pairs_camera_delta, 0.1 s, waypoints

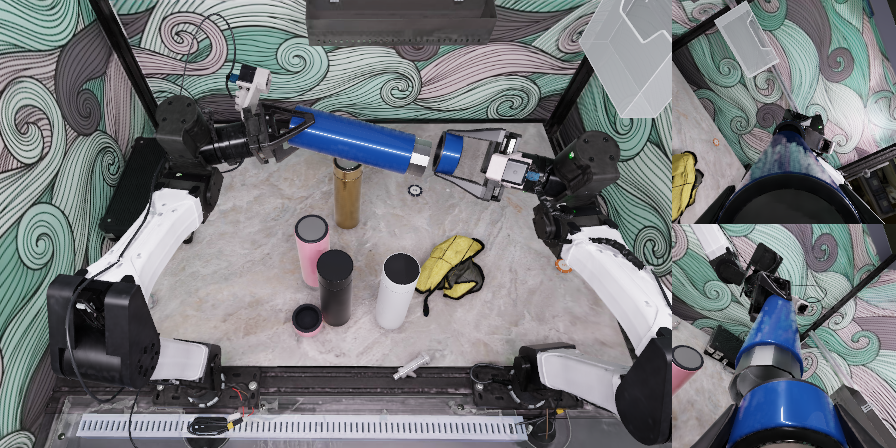R 174 -107 632, -97 -24 6, 22 -94 -25, 63. L -46 -151 648, 98 -21 3, 1 -8 -100, 65. Camera 858, -1 -55 -83

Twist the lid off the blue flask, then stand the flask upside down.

R: position x=+2 y=+8 z=+0 rotation rx=-1.4 ry=-0.6 rz=-0.9 grip=-15 | L: position x=-6 y=-6 z=+38 rotation rx=-1.6 ry=-11.2 rz=-1.4 grip=-18
